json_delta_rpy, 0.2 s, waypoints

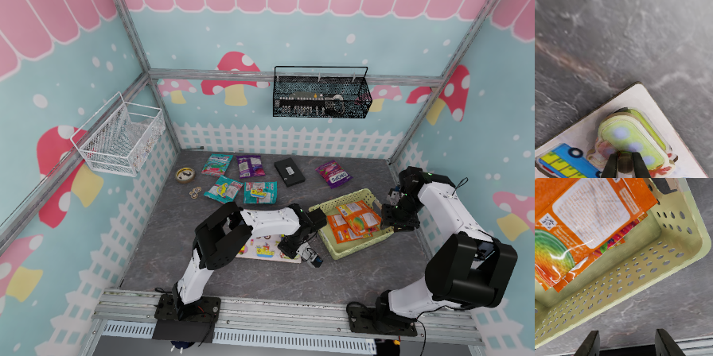R 261 -354 143, -2 0 -100, -17 -98 1, 43. L 208 -26 29, 4 -1 -100, -80 60 -4, 11. Camera -117 55 833, 64 3 -77, 6 -100 1

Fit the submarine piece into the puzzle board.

{"right": {"position": {"x": 0.0, "y": -0.1, "z": 0.2}, "rotation": {"roll": 0.0, "pitch": 0.1, "yaw": -0.1}, "grip": 0.47}, "left": {"position": {"x": -1.3, "y": 3.1, "z": -6.9}, "rotation": {"roll": 0.4, "pitch": 0.1, "yaw": 0.1}, "grip": 0.06}}
